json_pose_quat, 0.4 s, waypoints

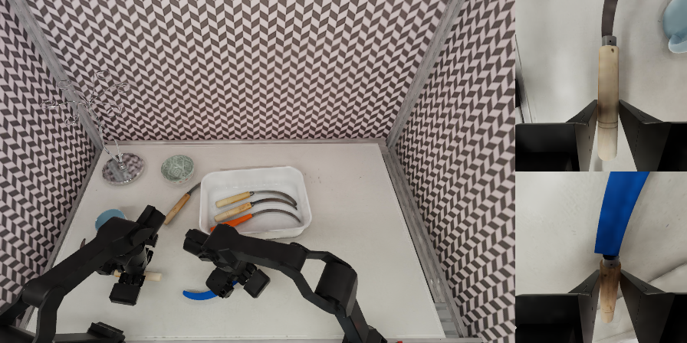R 211 -8 55, 19 -19 -96, 68 73 -1, 18. L 191 277 72, 1 23 -97, 100 -10 -1, 20. Camera -110 -53 890, 63 0 -78, 0 -100 -1
{"right": {"position": [0.211, -0.008, 0.055], "rotation": [0.124, 0.361, 0.923, -0.054], "gripper": 0.018}, "left": {"position": [0.191, 0.277, 0.072], "rotation": [0.083, -0.737, -0.666, -0.081], "gripper": 0.020}}

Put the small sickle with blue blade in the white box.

{"right": {"position": [0.218, -0.013, 0.070], "rotation": [0.126, 0.361, 0.923, -0.053], "gripper": 0.000}, "left": {"gripper": 0.000}}
